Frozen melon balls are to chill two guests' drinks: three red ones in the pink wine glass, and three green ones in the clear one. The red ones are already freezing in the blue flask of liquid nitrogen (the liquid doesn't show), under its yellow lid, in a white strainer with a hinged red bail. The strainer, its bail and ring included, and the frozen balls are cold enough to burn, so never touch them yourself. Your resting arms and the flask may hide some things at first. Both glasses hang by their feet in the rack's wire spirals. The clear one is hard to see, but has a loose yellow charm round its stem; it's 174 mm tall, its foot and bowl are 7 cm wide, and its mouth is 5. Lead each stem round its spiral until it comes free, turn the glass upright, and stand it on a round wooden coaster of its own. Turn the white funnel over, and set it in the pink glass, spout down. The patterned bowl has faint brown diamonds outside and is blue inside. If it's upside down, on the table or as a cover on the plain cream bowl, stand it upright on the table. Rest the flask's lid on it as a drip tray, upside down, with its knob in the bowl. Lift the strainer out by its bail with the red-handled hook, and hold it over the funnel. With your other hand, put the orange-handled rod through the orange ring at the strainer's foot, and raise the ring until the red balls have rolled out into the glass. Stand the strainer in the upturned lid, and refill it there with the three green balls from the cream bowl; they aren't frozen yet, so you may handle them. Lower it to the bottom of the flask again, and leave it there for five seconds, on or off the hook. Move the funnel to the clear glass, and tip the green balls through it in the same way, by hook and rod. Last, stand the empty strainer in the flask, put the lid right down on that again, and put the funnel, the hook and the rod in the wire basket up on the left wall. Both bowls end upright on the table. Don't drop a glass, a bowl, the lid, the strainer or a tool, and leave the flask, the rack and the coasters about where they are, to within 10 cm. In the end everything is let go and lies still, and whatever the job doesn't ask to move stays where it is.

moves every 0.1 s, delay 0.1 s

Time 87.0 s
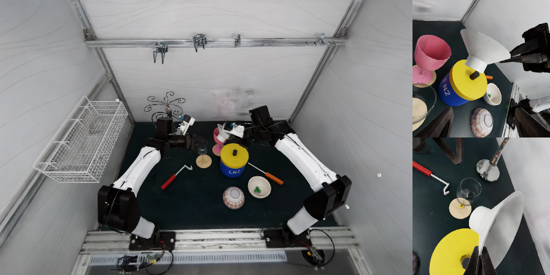C550 R532652382439567542519461590003 L502653375590532528543435437071

R499523541530490470500
R496530549530492469500
R495535552529494467500
R496532546525496470500
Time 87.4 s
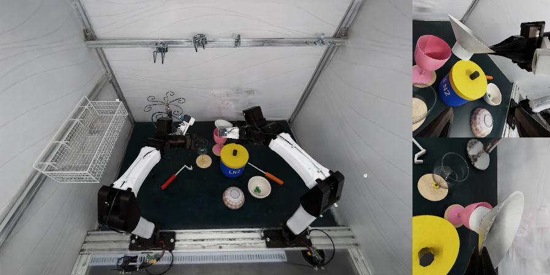C550 R531656391452567557495434575003 L502653375590532528543435437071

R497527539521497474500
R499519526514499482500
R500514516508500489500
R500513508503501494500
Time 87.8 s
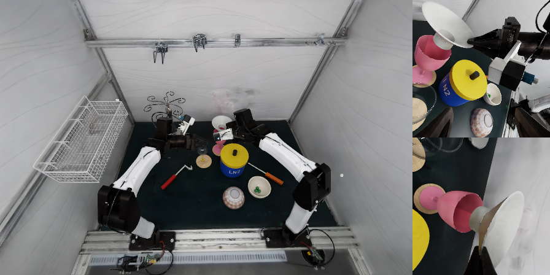C550 R531661402465563569474423558003 L502653375590532528543435437071

R498515505500501497500
R498516503
R497517502
R497516501
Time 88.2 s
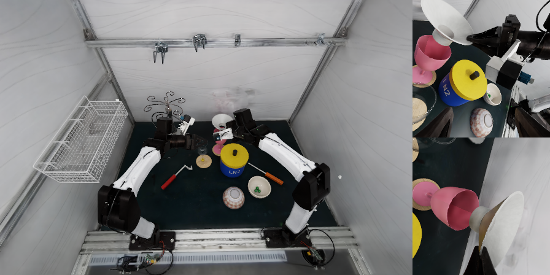C550 R531661403466563570473422557003 L502653375590532528543435437071

R498512501
R499506500
hold
hold
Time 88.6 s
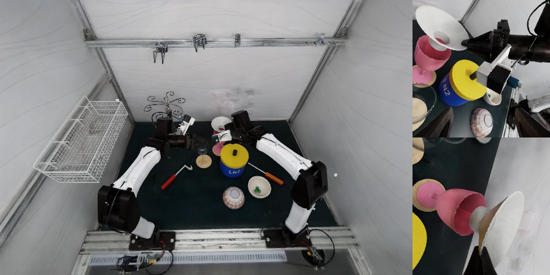C550 R530665403467565569472424558003 L502653375590532528543435437071

hold
hold
hold
hold
hold
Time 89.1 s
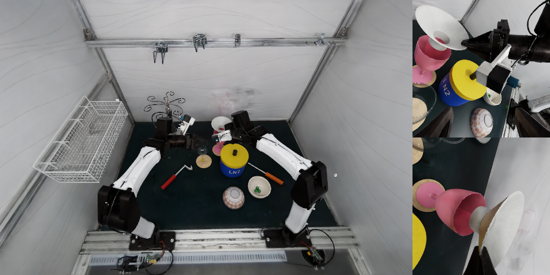C550 R530665403467564569472424558003 L502653375590532528543435437071

hold
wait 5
R499510500499500498500
R498522500497500497500
R498521500497500497500
